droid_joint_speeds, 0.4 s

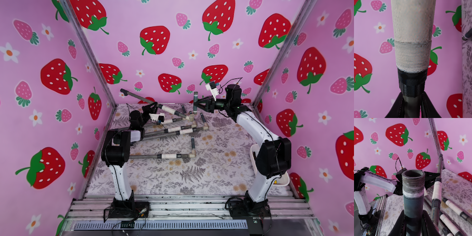R joints 13 104 91 -4 -68 11, 427 -51 340, 16 98 -8, 89 -18 -43, 21. L joints -4 117 64 59 28 85, 552 190 207, 85 -53 6, 3 -7 -100, 22. Camera -133 45 894, 64 1 -77, -1 -100 -2

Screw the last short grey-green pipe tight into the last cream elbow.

[0.02, 0.17, 0.11, 0.09, -0.22, -0.33, 1.00, 0.00, 0.00, 0.00, 0.00, 0.00, 0.00, 1.00]
